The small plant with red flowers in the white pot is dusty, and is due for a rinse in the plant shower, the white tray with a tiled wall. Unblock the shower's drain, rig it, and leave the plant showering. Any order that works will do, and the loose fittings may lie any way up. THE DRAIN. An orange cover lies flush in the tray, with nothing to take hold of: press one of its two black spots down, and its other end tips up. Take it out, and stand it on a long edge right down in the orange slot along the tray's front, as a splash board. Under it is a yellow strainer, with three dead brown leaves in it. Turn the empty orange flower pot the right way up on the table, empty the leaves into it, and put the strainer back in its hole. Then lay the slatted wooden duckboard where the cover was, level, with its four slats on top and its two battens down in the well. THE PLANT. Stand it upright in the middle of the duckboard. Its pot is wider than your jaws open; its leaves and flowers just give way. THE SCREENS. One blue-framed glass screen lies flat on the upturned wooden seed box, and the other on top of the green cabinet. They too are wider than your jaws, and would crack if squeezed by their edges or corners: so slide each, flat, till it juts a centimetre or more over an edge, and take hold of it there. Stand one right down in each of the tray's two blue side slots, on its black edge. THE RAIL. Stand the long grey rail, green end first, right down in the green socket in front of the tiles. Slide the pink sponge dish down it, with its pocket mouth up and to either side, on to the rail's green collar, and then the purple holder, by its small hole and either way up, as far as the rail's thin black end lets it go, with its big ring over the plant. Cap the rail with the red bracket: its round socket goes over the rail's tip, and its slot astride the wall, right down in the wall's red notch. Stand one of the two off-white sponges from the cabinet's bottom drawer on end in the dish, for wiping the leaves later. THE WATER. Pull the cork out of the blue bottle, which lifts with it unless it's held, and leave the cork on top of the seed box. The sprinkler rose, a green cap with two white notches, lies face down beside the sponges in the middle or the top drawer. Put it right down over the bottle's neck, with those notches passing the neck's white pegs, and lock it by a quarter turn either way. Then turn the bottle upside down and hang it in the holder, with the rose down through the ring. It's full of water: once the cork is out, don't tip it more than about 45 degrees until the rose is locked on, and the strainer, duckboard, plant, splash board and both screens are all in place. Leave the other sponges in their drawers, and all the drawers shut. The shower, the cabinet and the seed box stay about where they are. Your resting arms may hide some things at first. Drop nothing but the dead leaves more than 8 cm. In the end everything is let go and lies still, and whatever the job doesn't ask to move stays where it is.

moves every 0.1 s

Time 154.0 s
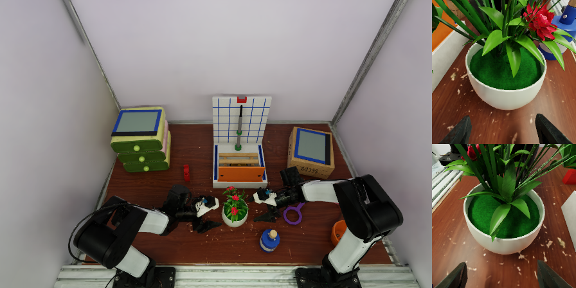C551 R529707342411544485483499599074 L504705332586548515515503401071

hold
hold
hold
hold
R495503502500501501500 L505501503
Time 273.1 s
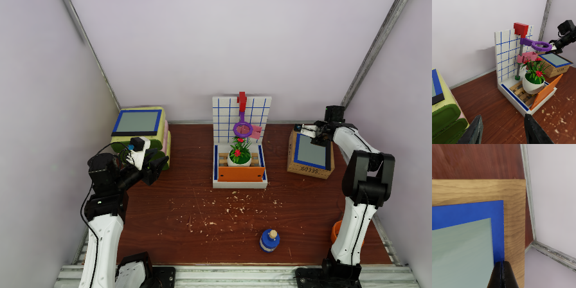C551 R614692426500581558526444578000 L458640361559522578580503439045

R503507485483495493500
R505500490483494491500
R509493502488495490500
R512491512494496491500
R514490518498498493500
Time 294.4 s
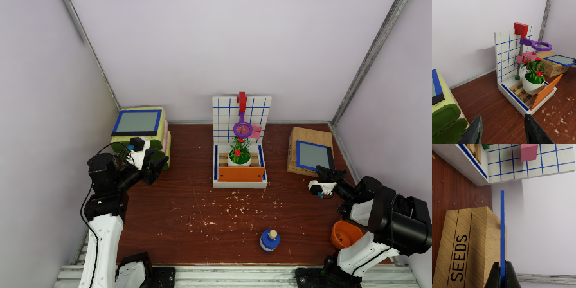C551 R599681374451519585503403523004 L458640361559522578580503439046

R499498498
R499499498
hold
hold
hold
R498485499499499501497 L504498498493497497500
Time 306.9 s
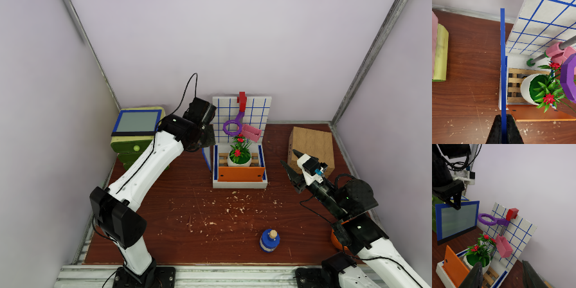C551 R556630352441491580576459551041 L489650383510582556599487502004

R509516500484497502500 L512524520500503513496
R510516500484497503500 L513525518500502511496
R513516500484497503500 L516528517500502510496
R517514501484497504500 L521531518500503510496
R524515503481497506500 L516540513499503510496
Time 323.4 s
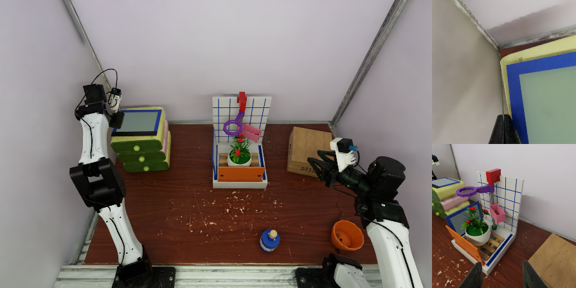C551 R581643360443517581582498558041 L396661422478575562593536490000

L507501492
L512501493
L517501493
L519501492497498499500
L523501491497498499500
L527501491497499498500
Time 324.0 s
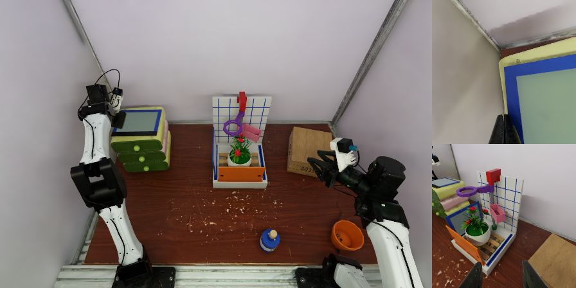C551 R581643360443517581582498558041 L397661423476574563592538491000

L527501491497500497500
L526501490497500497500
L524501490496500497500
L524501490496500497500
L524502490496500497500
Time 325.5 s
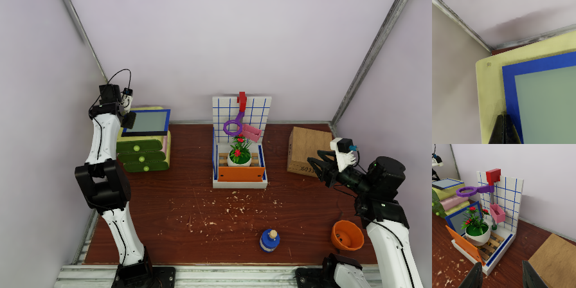C551 R581643360443517581582498558041 L407661421477575562593537490000

L504501494
L499501496
L498501497
L498501498
L498501498
L498501498
L498500499
L498500499
L498500499
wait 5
L496496498499500500500
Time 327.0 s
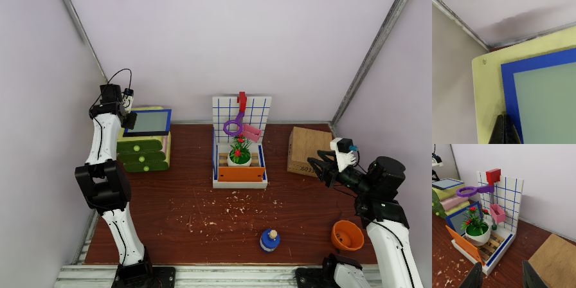C551 R581643360443517581582498558041 L408661420477576561593535490000

L493492495498500500500
L495481496
L495471502501501500500
L503464513503499509514
L511468519503498518507
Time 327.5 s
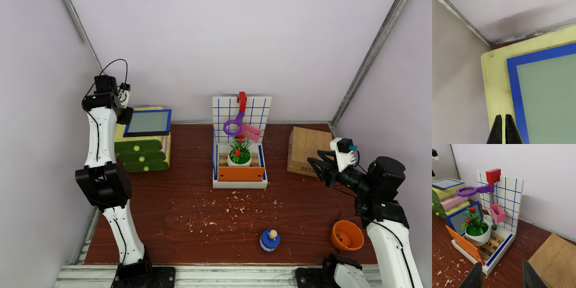C551 R581643360443517581582498558041 L409651417476578557592537489006

L523481520502497525506
L534489521502498529500
L519493518503498522500
L513488518507497523507
L512480520512497525507
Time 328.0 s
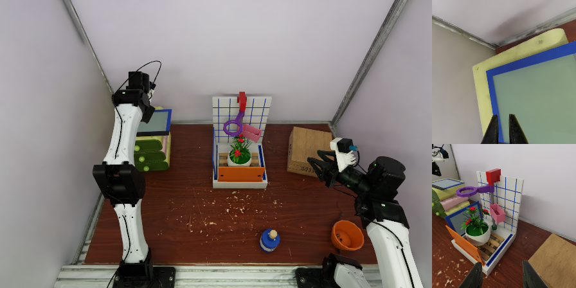C551 R581643360443517581582498558041 L423652419458573554579559484012

L508481519512497520500
L520468519516500521506
L524454519521501522506
L528454516523501525508
L533453515524502525505
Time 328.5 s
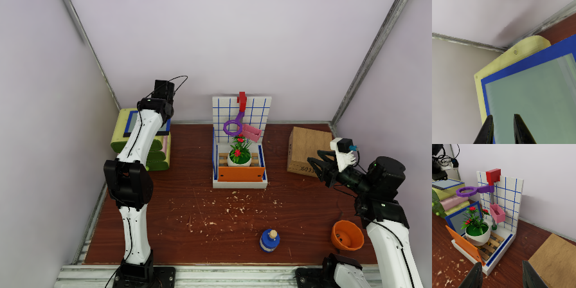C551 R581643360443517581582498558041 L435654421444558559559578480022

L535454513525502525507
L533453511527501525505
L531456505527499524500
L531458500527498523500
L530463492526496521500
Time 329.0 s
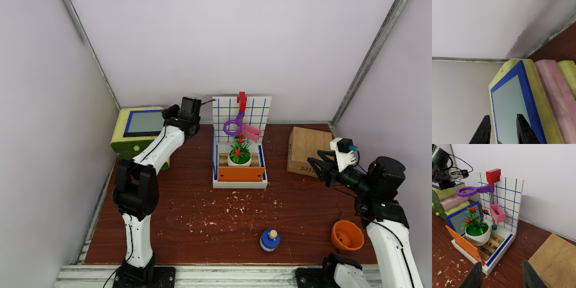C551 R581643360443517581582498558041 L451655421437533570532594484028

L528467485525494519500
L517464487523493512500
L510470484521493509500
L507476481519493507500
L506488477516494507500
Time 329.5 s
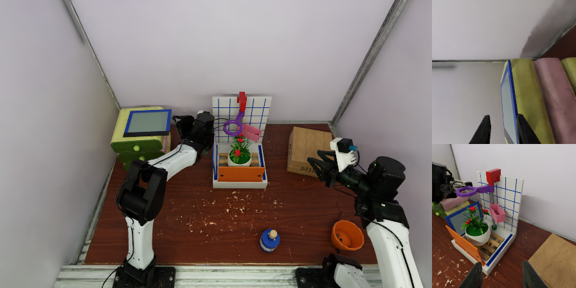C551 R581643360443517581582498558041 L461659414432509573505600492028

L507488479514495504500
L503486485514495501500
L496487490513495499500
L492493493511495499500
L493498494508496499500
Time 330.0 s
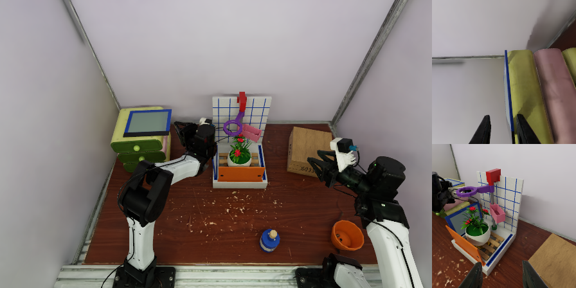C551 R581643360443517581582498558041 L462660409430501572497600495028

L494499496508496498500
L495501497507497498500
L496504497506497498500
L495506498506497499500
L495507498506497499500
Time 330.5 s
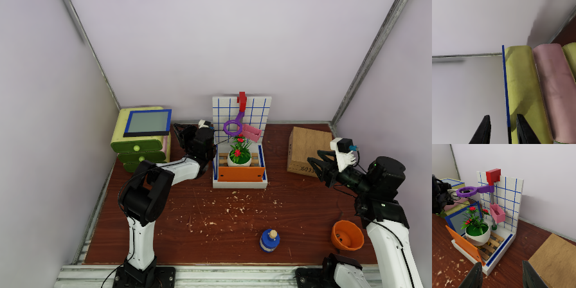C551 R581643360443517581582498558041 L461662408429500571494600494028

L496504499506497498500
L496500499507498497500
L496497499508498496500
L496497500508498496500
L496497500507498496500
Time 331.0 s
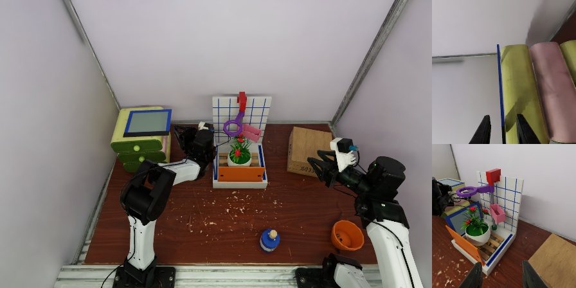C551 R581643360443517581582498558041 L461663408429500570493600494028

L497496500507498496500
L497497500507498496500
L497497500507498497500
L498496500506499497500
L499496500504500498500
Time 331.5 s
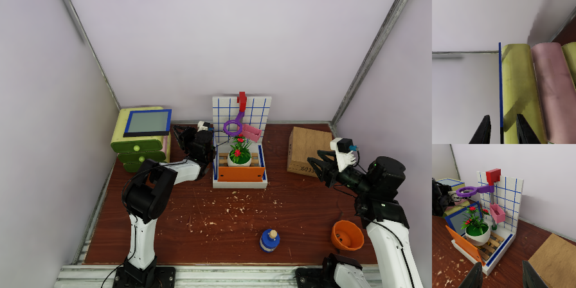C551 R581643360443517581582498558041 L460663408428498569496600498028

L499496500
L500497500
L500498500
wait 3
L500498499
L500498499
L500498500
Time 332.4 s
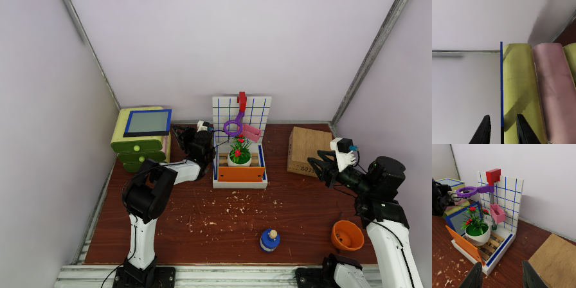C551 R581643360443517581582498558041 L460663408428498569496600499028

L500497500
L500497500
L500497500
L500497500
L500497500
L500497500
L494496507
L489495515
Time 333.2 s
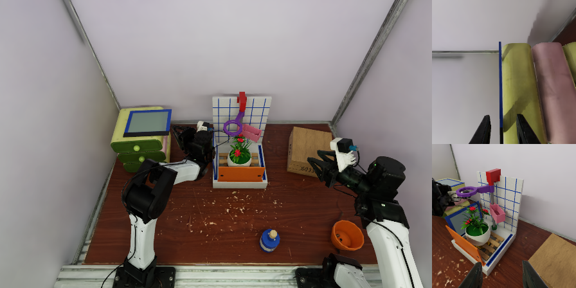C551 R581643360443517581582498558041 L459663408427498569496600498028

L490495514
L490494516
L494498516
L494499516
L496500514
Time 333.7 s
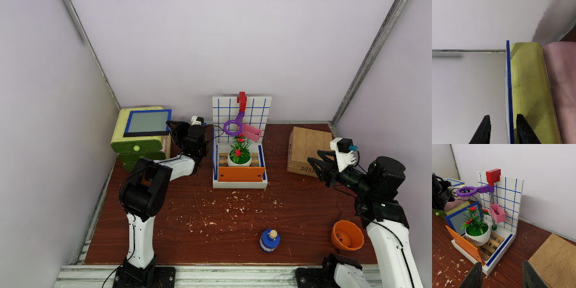C551 R581643360443517581582498558041 L453660413427498568496600499028

L497503513
L499505512
L498505512
L498506512
L498507512500500499500
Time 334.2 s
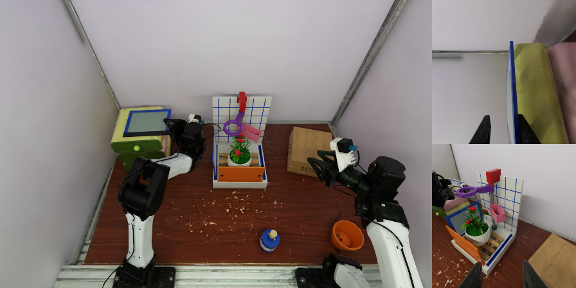C551 R581643360443517581582498558041 L451660414427498568496600499028

L497506513
L499507512
L500508510
L502508508
L503508507
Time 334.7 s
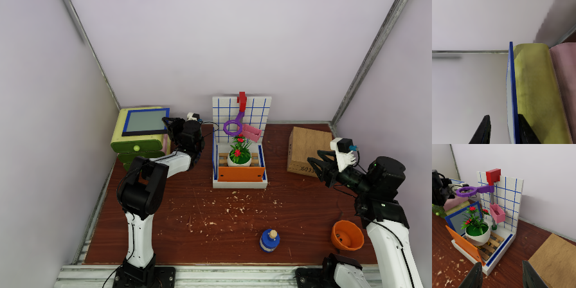C551 R581643360443517581582498558041 L449659416427498568496600499028

L503508507
L503507507
L503506506
L502504504
L501502502
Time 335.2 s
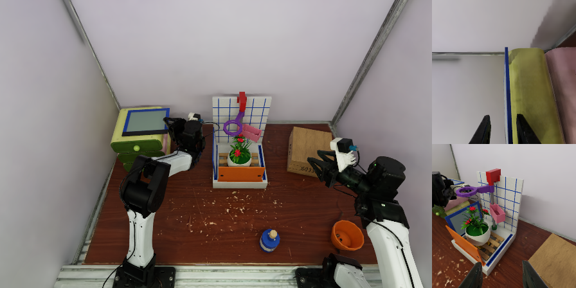C551 R581643360443517581582498558041 L450661418427499568497600498028

hold
hold
L500500500501500500472
L500500500501500500472
L500501500500500501490
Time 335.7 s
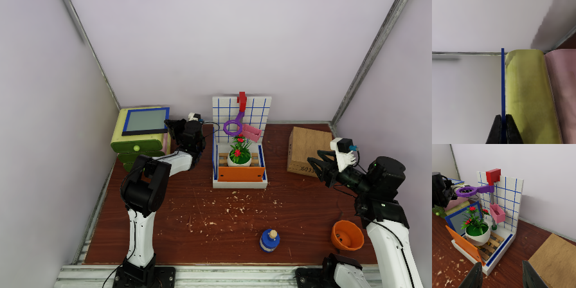C551 R581643360443517581582498558041 L450662418427498568497600499004

hold
L499496498
L499497498
L499498498
L499498498
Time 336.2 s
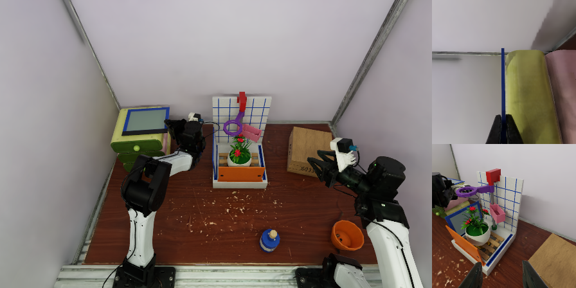C551 R581643360443517581582498558041 L450662418427498568497600500004

L500499498
hold
hold
hold
L500498499
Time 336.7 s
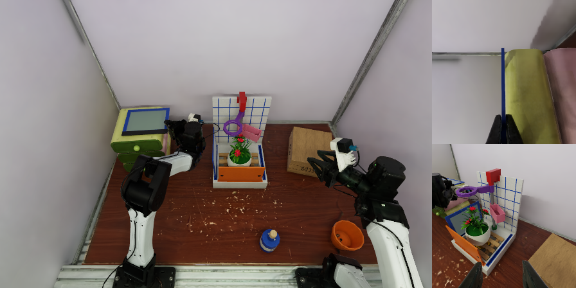C551 R581643360443517581582498558041 L450662418427498568496600499004

L500497500
L500497500
L500497500
L500497500
L500497500
L500497500
L500497500
L500497500
L500497500
L500497500
L500497500
L500498500
L500498500
L500498500
L500498500
L500498500
L500498500
L500498500
R494494504494501504500 L501483499
R488489509487503508500 L503469498
R488488509487504508500 L503467499500501499497
R487489509486504509500 L511464493503504498496
R488492508484504510500 L519469488504508497496
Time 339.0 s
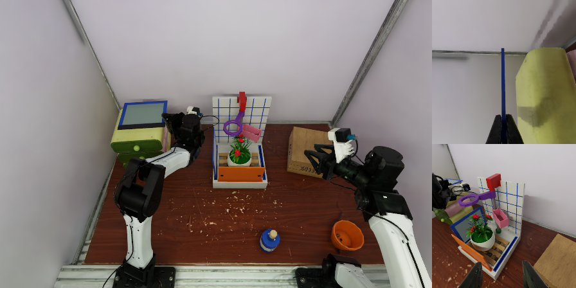C551 R577637363443520580582508556041 L450650416428497569498600502004

R486490509483503510500 L526474485504510497496
R484487509484503510500 L535482481504514497497
R483487508484503510500 L538490479504516497496
R483489508485503509500 L537496478504516497496
R482489509484503509495 L537497478505516496496
